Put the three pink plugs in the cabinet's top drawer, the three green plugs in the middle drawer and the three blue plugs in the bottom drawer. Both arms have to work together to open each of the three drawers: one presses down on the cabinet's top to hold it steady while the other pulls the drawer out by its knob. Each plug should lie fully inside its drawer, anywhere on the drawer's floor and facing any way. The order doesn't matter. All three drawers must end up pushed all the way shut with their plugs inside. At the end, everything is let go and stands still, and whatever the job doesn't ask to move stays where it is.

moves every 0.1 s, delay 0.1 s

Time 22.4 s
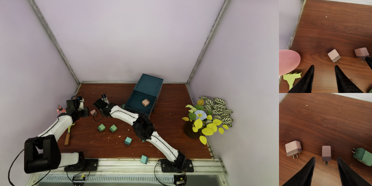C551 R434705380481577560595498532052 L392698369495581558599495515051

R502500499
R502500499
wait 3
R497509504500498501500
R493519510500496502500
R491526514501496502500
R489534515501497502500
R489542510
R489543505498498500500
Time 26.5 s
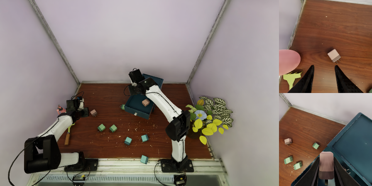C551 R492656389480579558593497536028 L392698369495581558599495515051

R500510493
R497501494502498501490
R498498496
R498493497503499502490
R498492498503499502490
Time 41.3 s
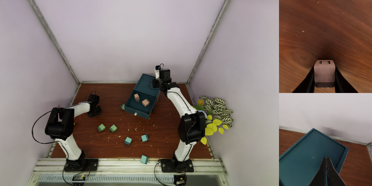C551 R530655412485558580598497520000 L405721375489596528589497546040

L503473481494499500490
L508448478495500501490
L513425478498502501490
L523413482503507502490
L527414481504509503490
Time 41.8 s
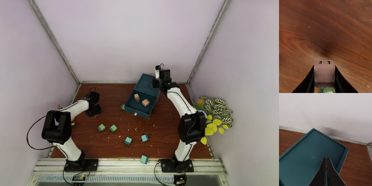C551 R530655412485558580598497520000 L409708371490597523589499545040

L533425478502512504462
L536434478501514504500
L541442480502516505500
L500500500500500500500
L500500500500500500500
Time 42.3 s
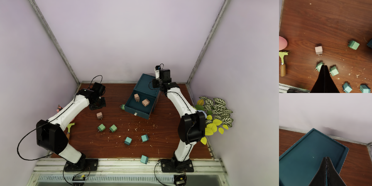C551 R530655412485558580598497520000 L427680369495595532596496526000

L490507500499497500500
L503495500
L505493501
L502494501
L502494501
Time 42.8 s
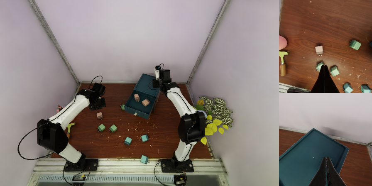C551 R530655412485558580598497520000 L424683369494595530596497529000

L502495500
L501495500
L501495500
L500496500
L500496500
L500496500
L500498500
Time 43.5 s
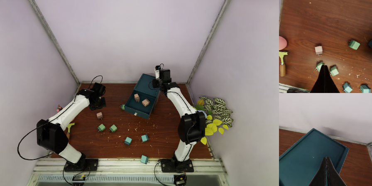C551 R530655412485558580598497520000 L425682369494595531596497528000

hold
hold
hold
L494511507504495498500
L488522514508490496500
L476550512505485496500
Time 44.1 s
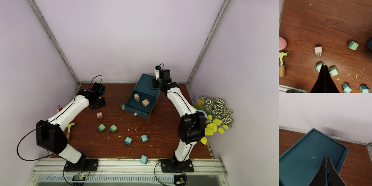C551 R530655412485558580598497520000 L425682370495594533596495529000

L466571508501482497500
L472571502497488499540
L483563497494495501540
L494540500496500501540
L496524501497500501526
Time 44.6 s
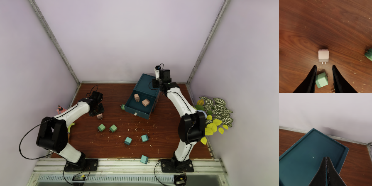C551 R530655412485558580598497520000 L416703369491595530590495542042

L496514501498500500519
L496513499497500501506
L495514497496500501500
L495514496496500501500
L495513495496500501500
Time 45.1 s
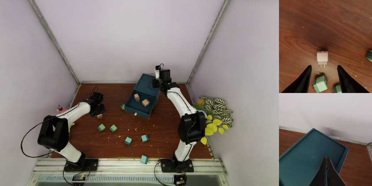C551 R530655412485558580598497520000 L416705370491594532590494543064

L497510495497501501500
L499506497
L500502499
hold
hold
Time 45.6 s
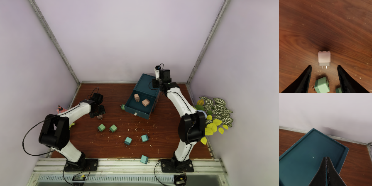C551 R530655412485558580598497520000 L415708369491595529591496542064

hold
L500510506501501499500
L499520512503502499500
L497529512503502499500
L497531511
L499524509502500500500
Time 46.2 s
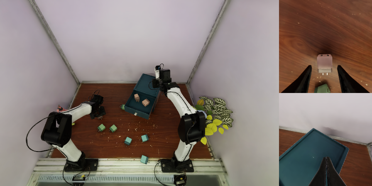C551 R530655412485558580598497520000 L414715370491596528591496541064

L500518508
L501507505502499500500
L501500502
L501497502
L501496502
